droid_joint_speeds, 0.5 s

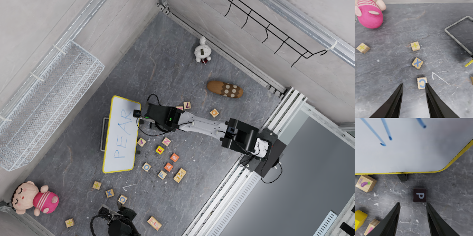R joints 19 119 85 -31 -5 -9, 456 -130 42, 36 21 -91, 48 -88 -1, 51. L joints -10 78 37 -8 -7 -7, 349 261 81, 65 0 -76, 0 -100 0, 45. Camera 321 -123 1210, 5 -6 -100, -80 -60 0

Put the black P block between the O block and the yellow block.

[0.00, 0.03, -0.04, 0.07, -0.01, 0.02, 0.45, 0.00, 0.00, 0.00, 0.00, 0.00, 0.00, 0.53]
